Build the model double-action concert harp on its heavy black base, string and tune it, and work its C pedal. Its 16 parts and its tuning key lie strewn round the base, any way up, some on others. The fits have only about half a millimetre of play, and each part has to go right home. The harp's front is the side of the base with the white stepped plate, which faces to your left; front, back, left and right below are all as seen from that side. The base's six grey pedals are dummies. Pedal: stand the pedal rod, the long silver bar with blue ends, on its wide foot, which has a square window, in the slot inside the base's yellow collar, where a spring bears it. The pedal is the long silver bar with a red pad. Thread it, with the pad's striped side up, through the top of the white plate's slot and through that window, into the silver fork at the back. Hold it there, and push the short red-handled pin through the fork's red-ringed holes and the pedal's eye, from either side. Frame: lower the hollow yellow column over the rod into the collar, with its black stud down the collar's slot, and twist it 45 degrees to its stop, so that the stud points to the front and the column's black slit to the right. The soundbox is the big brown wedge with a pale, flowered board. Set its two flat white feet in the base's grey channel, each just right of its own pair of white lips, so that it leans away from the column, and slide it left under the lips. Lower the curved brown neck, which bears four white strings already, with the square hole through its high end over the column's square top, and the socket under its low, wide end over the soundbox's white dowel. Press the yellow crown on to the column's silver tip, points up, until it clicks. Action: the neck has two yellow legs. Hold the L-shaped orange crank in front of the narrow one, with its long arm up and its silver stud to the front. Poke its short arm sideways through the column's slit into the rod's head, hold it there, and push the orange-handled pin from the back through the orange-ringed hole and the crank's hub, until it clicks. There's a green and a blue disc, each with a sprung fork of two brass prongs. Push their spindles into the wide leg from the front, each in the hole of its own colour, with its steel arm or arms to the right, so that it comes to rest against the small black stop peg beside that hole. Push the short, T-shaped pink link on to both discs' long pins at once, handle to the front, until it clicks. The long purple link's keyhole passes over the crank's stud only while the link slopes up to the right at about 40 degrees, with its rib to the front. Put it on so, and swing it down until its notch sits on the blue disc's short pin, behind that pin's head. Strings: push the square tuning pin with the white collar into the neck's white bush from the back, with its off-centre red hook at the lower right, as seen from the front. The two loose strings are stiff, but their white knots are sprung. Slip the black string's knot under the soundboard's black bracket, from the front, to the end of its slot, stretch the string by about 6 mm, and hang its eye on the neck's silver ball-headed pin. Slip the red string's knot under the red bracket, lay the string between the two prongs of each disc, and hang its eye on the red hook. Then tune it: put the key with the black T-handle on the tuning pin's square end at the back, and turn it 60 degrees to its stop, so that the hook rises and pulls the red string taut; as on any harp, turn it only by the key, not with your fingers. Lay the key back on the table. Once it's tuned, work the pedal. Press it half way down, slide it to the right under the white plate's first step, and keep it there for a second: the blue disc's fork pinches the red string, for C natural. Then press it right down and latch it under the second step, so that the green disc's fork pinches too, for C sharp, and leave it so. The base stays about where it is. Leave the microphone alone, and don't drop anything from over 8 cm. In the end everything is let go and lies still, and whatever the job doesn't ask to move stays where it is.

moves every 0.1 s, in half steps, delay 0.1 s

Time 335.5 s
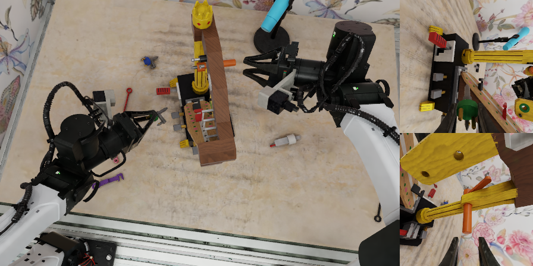C576 R525628318406521527493411546023 L475653298570538560536408516024

L539430489497546450490
L539422487500548452490
L540414485502550455490
L540412481505552459490
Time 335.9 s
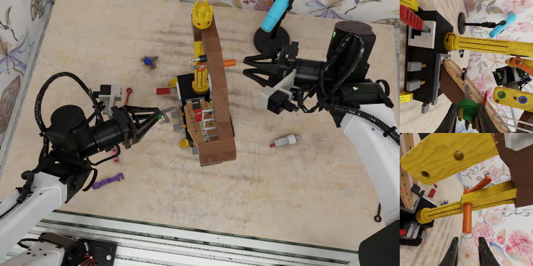C576 R525628318406521527493411546023 L478648298586523545517403517024

L545414478505554465490
L549420475506552469490
L549436477507540477490
L546454482508528485490
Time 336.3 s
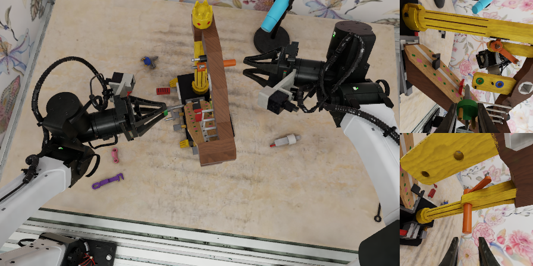C576 R525628318406521527493411546023 L483638297596508526505401515024

L544466484509520491490
L539474491507514493490
L530480496505510495490
L524484499503508496490
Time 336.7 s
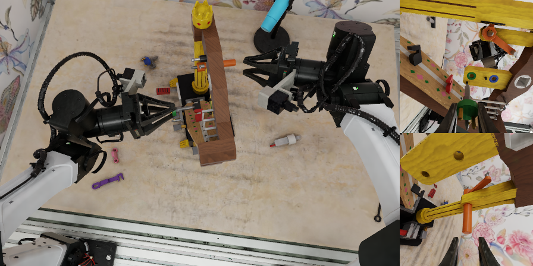C576 R525628318406521527493411546023 L489635295598504518502401512024

L525486503503506496490
L527488503503504496490
L529488504504504497490
L525488505506502497490
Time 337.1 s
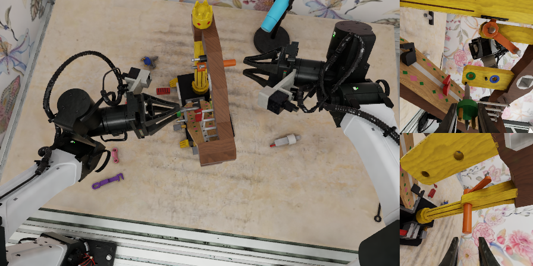C576 R525628318406521527493411546023 L491634295599504516501401513024

L519488508506502497490
L513492506
L511492507
L511490505
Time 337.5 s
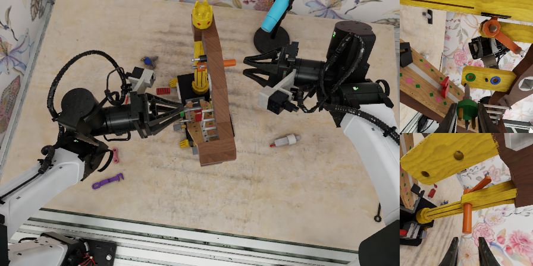C576 R525628318406521527493411546023 L492634295599503516501401512024

L511488505
L508490503
L504492501
hold
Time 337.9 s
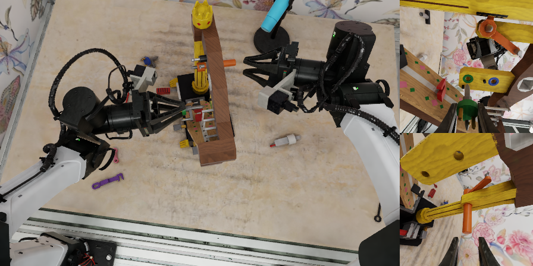C576 R525628318406521527493411546023 L494633295599502515501401510024

hold
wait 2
L506502501
L512504500
L514504502
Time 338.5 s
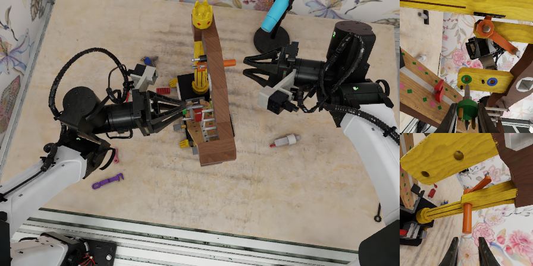C576 R525628318406521527493411546023 L494633295599502515500401510024

L514502502
L507500505
L503498504
hold
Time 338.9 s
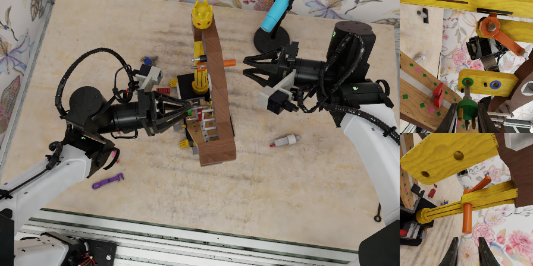C576 R525628318406521527493411546023 L496633296599502514501401510024

hold
hold
L500500502
L502500502
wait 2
L502502500
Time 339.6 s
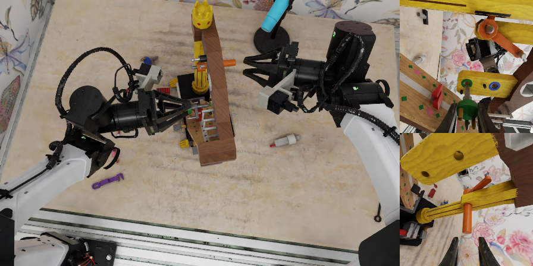C576 R525628318406521527493411546023 L497633296599502515500401510024

L504502499
L506502501
L508502501
L508500501
L508500501
L506498501
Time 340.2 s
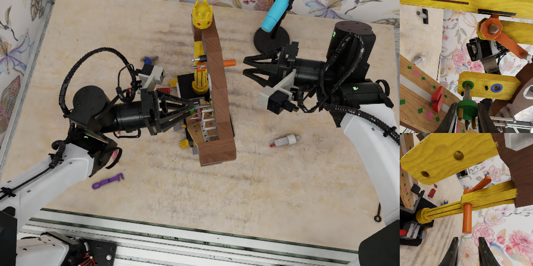C576 R525628318406521527493411546023 L498633296599502515501401510024

hold
hold
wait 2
L508500501
L517500504
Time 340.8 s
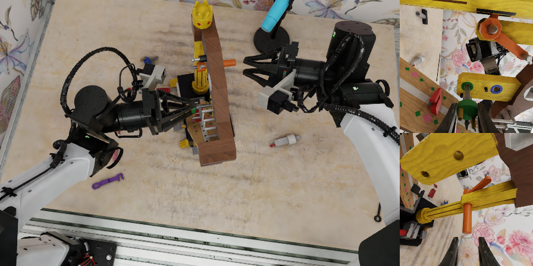C576 R525628318406521527493411546023 L499633296599502515500401510024

L514500502
L514500502
L512500502
L517500504
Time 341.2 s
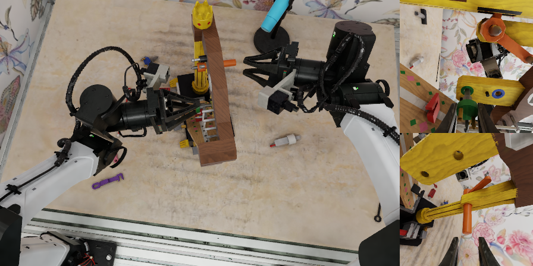C576 R525628318406521527493411546023 L501633297599502515501401510024

L516500502
L516500502
L512500502
L508500501
